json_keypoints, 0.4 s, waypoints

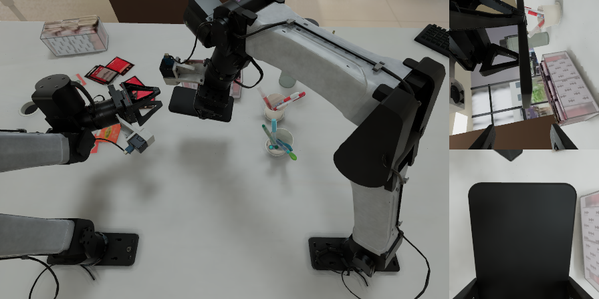R 332 52 150, 8 34 -94, 99 -11 4, 76. L 333 172 160, 49 -86 -11, 8 17 -98, 52. Camera -3 2 571, 44 0 -90, 2 -100 1
{"right": {"points": [322.4, 11.6, 262.4, 284.0, 57.6, 147.9, 379.3, 46.9, 151.9]}, "left": {"points": [273.4, 275.8, 173.3, 335.7, 178.5, 125.0, 329.6, 166.2, 195.8]}}

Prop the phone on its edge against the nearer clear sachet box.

{"right": {"points": [324.7, 12.7, 263.9, 294.3, 58.9, 150.2, 373.5, 50.3, 153.4]}, "left": {"points": [289.3, 229.4, 170.4, 349.7, 131.5, 120.8, 345.0, 119.3, 191.8]}}
